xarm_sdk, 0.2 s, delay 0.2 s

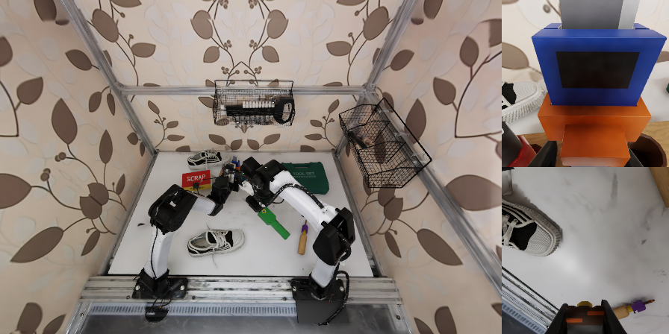R 256 -74 200, 6 12 -99, 70 -71 -4, 30. L 501 37 95, 93 -31 -22, -32 -95 -1, 50. Camera -123 -57 912, 63 1 -77, 1 -100 -1
right.set_servo_cartesian([255.7, -74.4, 199.9, -177.5, -7.3, 44.1])
right.set_gripper_position(271)
left.set_servo_cartesian([500.6, 37.1, 94.6, -177.7, -77.1, -20.7])
left.set_gripper_position(455)

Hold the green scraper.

right.set_servo_cartesian([273.1, -76.8, 202.2, -177.0, -4.2, 25.5])
right.set_gripper_position(0)
left.set_servo_cartesian([452.3, 52.5, 108.5, -180.5, -79.6, -17.9])
left.set_gripper_position(461)
